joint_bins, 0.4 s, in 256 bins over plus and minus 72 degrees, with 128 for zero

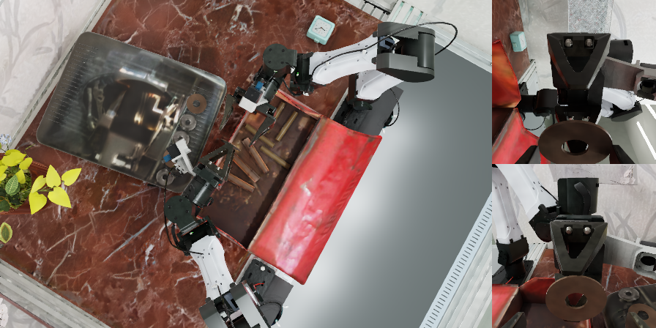R joints 26 79 27 50 -63 -1, 217 -30 229, 0 100 -1, 100 0 -1, 74. L joints -28 84 31 52 66 -90, 216 13 226, -8 -100 0, 1 0 100, 51. Camera 102 123 1292, 6 -10 -99, -86 -51 0

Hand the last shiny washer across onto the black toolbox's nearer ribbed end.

131 130 129 129 131 128 202 128 128 128 128 128 128 110
